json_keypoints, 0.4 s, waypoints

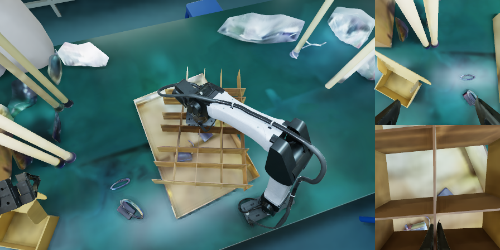R 364 -182 130, 20 -15 -97, -45 -89 4, 3. L 277 352 321, 49 -1 -87, 0 -100 1, 92. Camera 68 -15 819, 39 -15 -91, -36 -93 0
{"right": {"points": [339.1, -164.7, 246.2, 368.8, -171.9, 129.6, 358.3, -192.5, 130.4]}, "left": {"points": [218.4, 353.9, 425.3, 277.1, 296.6, 321.5, 277.6, 408.3, 320.2]}}

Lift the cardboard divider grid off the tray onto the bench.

{"right": {"points": [339.2, -330.9, 262.1, 373.9, -326.6, 146.9, 371.0, -346.4, 147.0]}, "left": {"points": [218.4, 353.9, 425.4, 277.1, 296.5, 321.6, 277.6, 408.3, 320.3]}}
